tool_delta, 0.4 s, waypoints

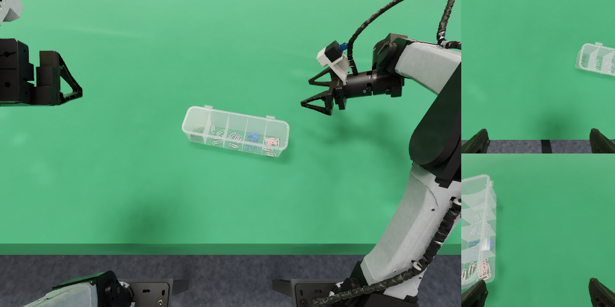R 214 459 427, -81 52 28, 39 11 91, 93. L -267 246 228, 1 87 49, 100 -2 1, 93. Camera 568, 1 89 46, 100 -1 0

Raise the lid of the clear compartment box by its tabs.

R483498565527516480500
